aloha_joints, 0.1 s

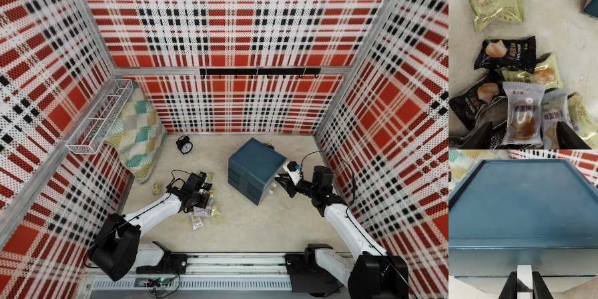R joints -1 61 34 -7 -44 -25, 304 -194 187, 61 69 -39, 75 -66 -1, 13. L joints -29 77 40 -27 -5 -8, 269 166 64, 43 -16 -89, -35 -94 0, 63. Camera -120 49 895, 64 0 -77, 0 -100 0
[-0.514, 1.339, 0.702, -0.463, -0.080, -0.138, 0.71, -0.014, 1.067, 0.600, -0.128, -0.776, -0.434, 0.15]

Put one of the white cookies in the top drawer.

[-0.517, 1.394, 0.647, -0.326, -0.088, -0.141, 0.71, -0.014, 1.067, 0.600, -0.128, -0.775, -0.434, 0.05]
